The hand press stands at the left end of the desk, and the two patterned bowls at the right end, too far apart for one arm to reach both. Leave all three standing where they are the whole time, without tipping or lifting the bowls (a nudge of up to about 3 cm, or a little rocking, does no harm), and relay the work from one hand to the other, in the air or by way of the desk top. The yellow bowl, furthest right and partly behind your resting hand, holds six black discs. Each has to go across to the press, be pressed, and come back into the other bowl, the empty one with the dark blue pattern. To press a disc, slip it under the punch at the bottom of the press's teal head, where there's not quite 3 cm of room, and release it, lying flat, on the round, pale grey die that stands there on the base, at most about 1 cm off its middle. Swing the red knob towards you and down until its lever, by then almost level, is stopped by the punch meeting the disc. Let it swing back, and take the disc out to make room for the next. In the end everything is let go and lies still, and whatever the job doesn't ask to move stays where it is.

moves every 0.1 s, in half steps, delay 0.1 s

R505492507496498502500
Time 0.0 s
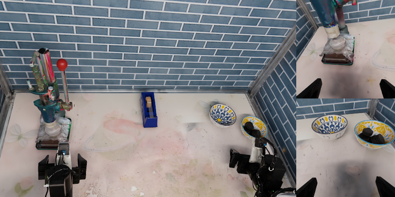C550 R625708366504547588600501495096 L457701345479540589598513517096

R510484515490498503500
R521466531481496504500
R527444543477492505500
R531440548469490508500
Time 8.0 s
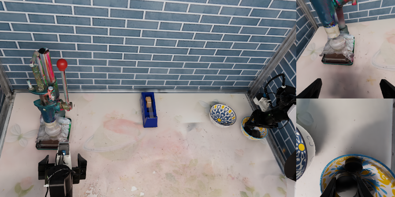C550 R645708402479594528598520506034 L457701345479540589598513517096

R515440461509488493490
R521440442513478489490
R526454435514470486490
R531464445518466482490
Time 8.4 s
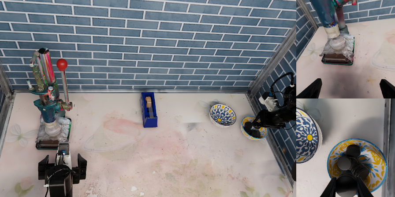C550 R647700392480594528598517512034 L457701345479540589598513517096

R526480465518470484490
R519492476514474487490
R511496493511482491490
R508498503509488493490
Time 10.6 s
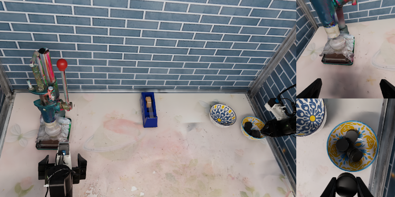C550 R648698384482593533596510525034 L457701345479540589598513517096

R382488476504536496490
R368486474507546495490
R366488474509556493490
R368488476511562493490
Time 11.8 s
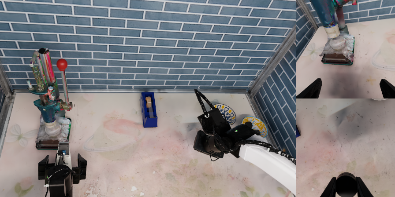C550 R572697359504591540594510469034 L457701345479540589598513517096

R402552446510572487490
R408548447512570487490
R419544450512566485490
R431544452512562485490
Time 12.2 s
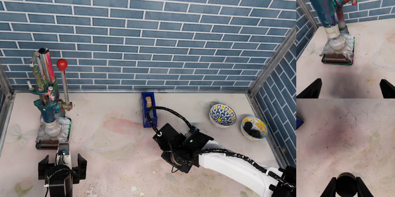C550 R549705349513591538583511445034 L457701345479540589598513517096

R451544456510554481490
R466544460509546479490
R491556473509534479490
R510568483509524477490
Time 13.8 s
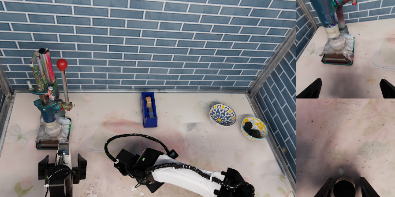C550 R538721341530588537565509425046 L457701345479540589598513517096

R504478496498500498500 L519502496500504500500
R499460494496500502500 L539506491500508498500
R510428501493502507500 L577512481500516496492
R521404511490504513500 L600512473503518494492
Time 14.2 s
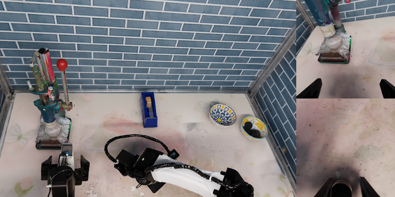C550 R539719341533587536565507424046 L463704344484543589599513511093

R563402530490506515500 L622506470505522493489
R598400554492510519500 L632500469509522491492
R623410567494510519500 L636500470509520489489
R621426571495508522500 L637502468510518487493
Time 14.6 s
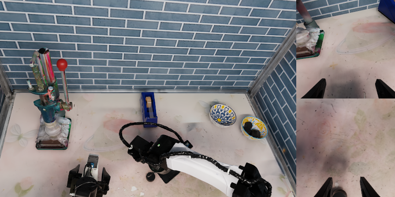C550 R556708348534589530558505419046 L488707337504544590599510491079

R609440569495504524500 L632508469508516487489
R601446568495502524500 L631516469503516488492
R600448570497502524500 L628516471503516488489
R604448573499502524500 L634508477506516487493
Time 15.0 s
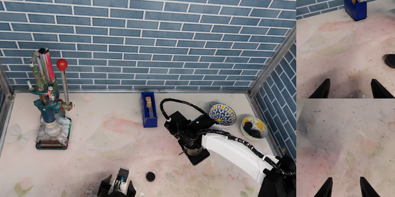C550 R578702360533591524550504414046 L512713329521546587596507473065

R606456571499500524500 L624498488510514485492
R608460573501500524500 L614496493510510483495
R606466577503500527500 L571496514508502487500
R603468583505500527500 L540498535507496489500
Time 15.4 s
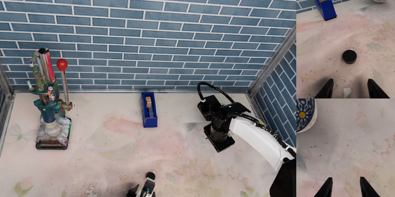C550 R602700370531594516542502409046 L533716325535544583592503460057

R602474591507500527500 L512494538505492491500
R602492591503500527500 L501492526505492495500
R601510584499498524500 L498490514503494494500
R598514576497498524500 L501490512503494494500
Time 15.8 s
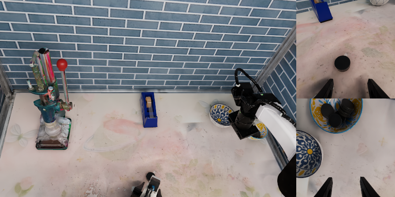C550 R624698383525596515534506406046 L535716328534542584592502462057

R583508564497496522500 L501490512503494494500
R568500556500496520500 L501490512504496496500
R547506546500494518500 L499492510504496496500
R532514536500492516500 L495496507
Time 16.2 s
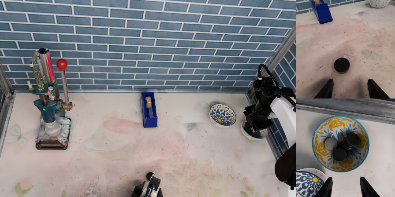C550 R641701393520597513529507405046 L535715329534540585593500463057

R517524528500492514500 L496500504
R507528523501492512500
R497516522505492511500
R491500521509492511500
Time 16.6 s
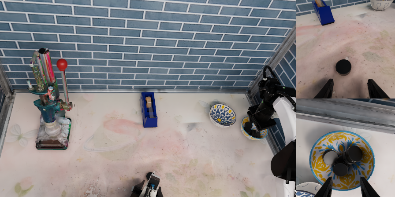C550 R645707395518598508530503405046 L535714330533539586593500464057

R487488521511494511500
R489486521511494509500
R489486521511496509500
R489486521511496509500
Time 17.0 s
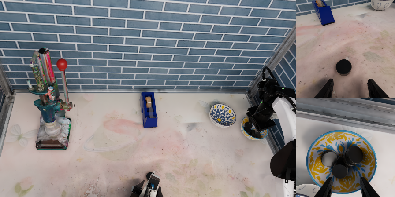C550 R645707395517598509531503405046 L535714330533539586593500464057

R494488519511496507500
R496492514507496505500
R497494510506498503500
R498496504
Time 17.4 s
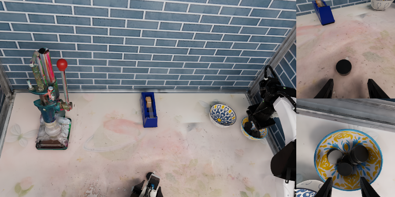C550 R644706397514598513532508406046 L535714330533539586593500464057

R498496502
R500496500
R500494498
R500494498
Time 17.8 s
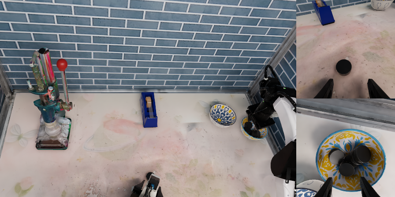C550 R644706398513598513532508406046 L535715330533539586593500464057

R500494498
R500494498
R500492498
R500490500
R500490500
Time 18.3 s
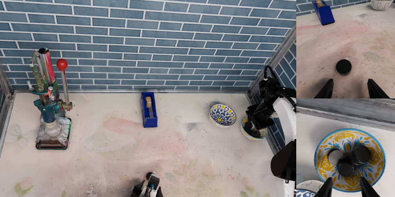C550 R644707397513598512532508406046 L535715330533539586593500464057

R500488500
R500490500
R500492500
hold
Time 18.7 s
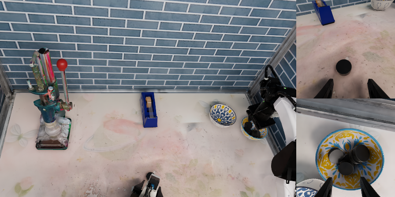C550 R644705397513598514532509406046 L535715330533539586593500464057

R502504500
R502504500
R502504500
R500514502 L496508514498498502500
R500524502 L491516525498496502500
R500532502 L494520538
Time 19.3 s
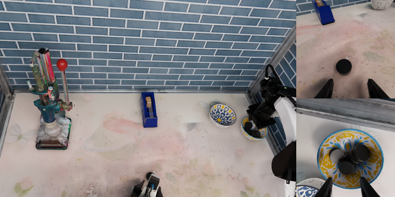C550 R644706397513598513532509406046 L534716331532540586594501465057

R500530502 L499518540
R501516508 L506508535
R501510510 L513500530
R501508510 L513498526
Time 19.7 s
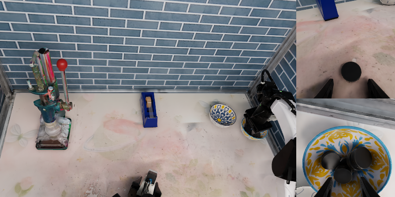C550 R644712397513599511532507405046 L533719336530542586595500467057

R499508508 L511500523
R499506506 L510500517
R499506506 L505500511
R499506506 L503500506
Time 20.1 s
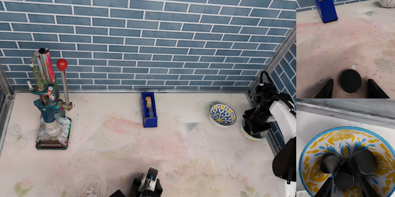C550 R644715397513598512532507406046 L534720338530541586594499467057

R500510504 L504500504
R498506504 L504500504
L502502504
R498496504 L502500504
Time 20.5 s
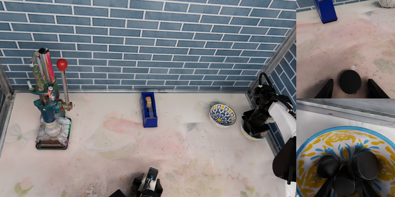C550 R644717397513598512532508406046 L535720339531540586594500466057

R498494502
R498494502
R498494502
R500496502
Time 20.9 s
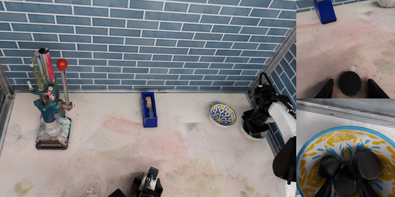C550 R643716398513598513532508406046 L535720339531540586594500466057

hold
hold
hold
R500500500500500500474 L500502500500498500463
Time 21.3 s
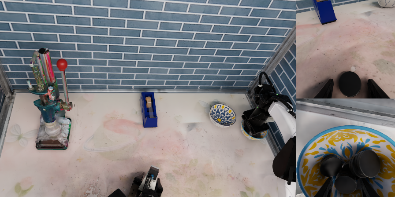C550 R643716398514598514532509406046 L535719339532540586594500465057

R500500500500500500474 L500502500500498500463
R500500500498500500487 L500502500500498500481
R500500500500500500488 L498500500500498500488
R500500500500500500488 L498500498500498500488
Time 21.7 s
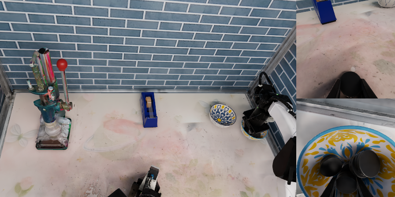C550 R643716398514598513532509406033 L535720339531540586594500466033

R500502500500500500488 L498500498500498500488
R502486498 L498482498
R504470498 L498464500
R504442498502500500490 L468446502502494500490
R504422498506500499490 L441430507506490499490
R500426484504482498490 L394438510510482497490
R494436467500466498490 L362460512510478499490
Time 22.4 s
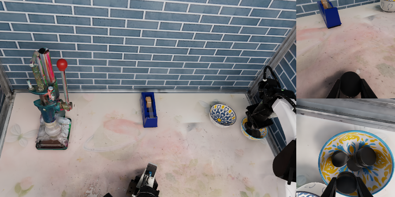C550 R644706399514597518532513406033 L527712340526539588596500471033

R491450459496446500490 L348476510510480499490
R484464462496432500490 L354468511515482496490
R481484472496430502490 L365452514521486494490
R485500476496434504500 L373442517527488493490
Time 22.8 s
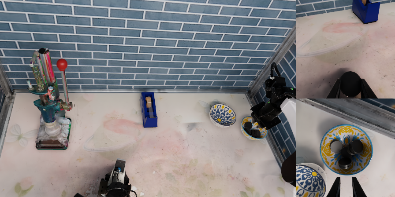C550 R641697391512598518556509418021 L498714342509541591599503489033

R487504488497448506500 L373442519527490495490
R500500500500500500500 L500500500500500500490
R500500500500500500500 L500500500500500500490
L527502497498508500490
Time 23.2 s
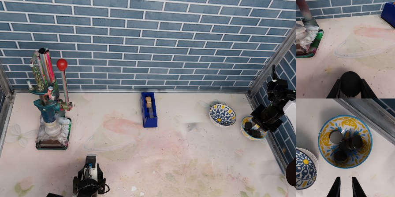C550 R641697389510598518566507425021 L489713343504538592600503495033

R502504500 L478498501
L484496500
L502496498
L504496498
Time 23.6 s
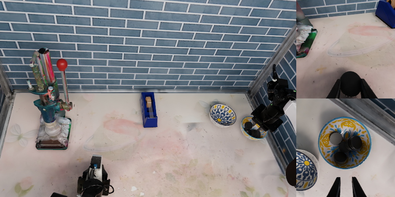C550 R641697389510598518566507425021 L485713344501539592600503498033

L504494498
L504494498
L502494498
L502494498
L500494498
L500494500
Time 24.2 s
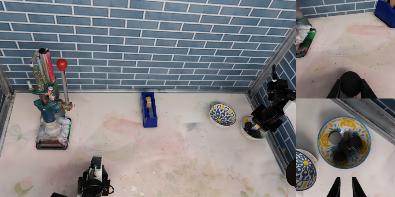C550 R641698389510598517566507425021 L485713343502539592600502497033

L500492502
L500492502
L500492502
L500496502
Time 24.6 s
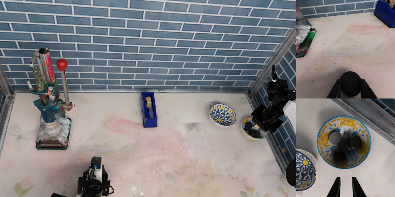C550 R641698389510598517566507426021 L485713343502539592600502497033

hold
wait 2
R502500502500490500500 L486488502506498499490
R505500505502482500500 L473480505510498497490
R509502511502464498506 L451464506518498498490
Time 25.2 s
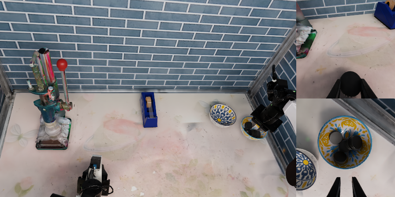C550 R641698389509598518569507428021 L483712343501537593600501498033

R514504514502450498506 L443450509524502499490
R522502521504434496509 L412454514524496499490
R523504523507424495506 L389460517522492501490
R521506527507416495509 L373470517518488502490
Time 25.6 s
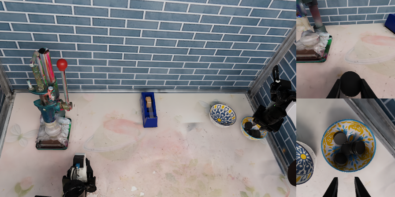C550 R644698391505598521586507449031 L466706345493527596600499507033

R519510528507412495506 L373484519514488502490
R517514530504410496509 L399492540510494501490
R516520534504410496506 L421498559508498501490
R512540534500420498506 L456504579504504502490
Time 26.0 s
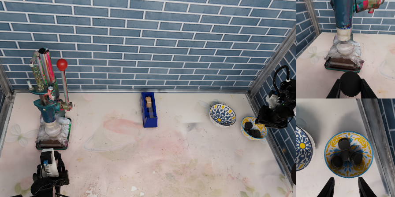C550 R648695395499596528599505488043 L445703349482520596598498519033

R503558525494430499500 L477514590498506502490
R493566521492452501500 L493524576494506499490
R487570521492470503500 L499534560490506499490
R488554513494484503500 L504540533488504499490
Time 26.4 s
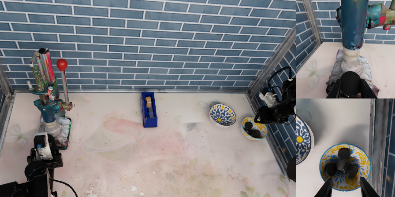C550 R649701399494596526599502515046 L440700361482515597598499518033

R491540507495492505500 L508538517488504499490
R493528505495494505500 L511532507488504499490
R493526505497496506500 L509528507490504499490
R493526505495498505500 L509526507492504499490
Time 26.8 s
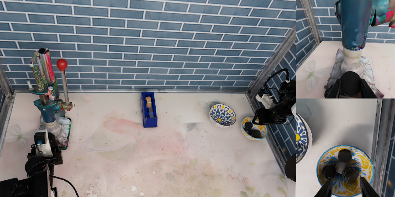C550 R649703400493596526598502518046 L439702363483517597598498518033

R494528503495498505500 L509522507494504499490
R496526504496500504500 L509520507494504499490
R496520500 L507516505
R498506500 L504508502
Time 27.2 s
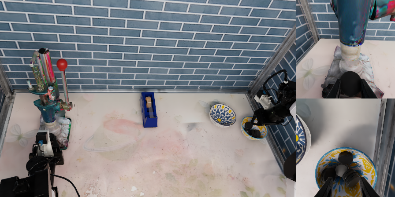C550 R649706400491597524598504518046 L441705363484520597599498516033

hold
hold
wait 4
R500504502502500500500 L497504510
R498508502504500498500 L496508518498498500490
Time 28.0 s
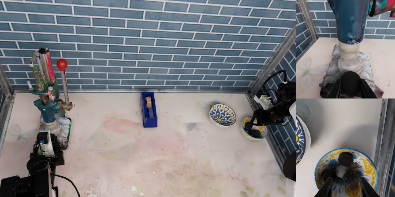C550 R648706400491597524598504518046 L441705364485520597599498516033

R496520504508500499500 L495508526
R495522505512500497500 L495506526
R496502518521500496500 L493500525
R496482530527500495500 L491498523
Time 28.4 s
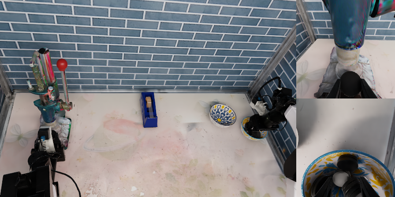C550 R648716399490597522598506518046 L440706369486520597599498515033

R496482532525500495500 L491498521
R496488532521500496500 L494504519
R497484526517502496500 L494508513
R496490520512502497500 L495510511
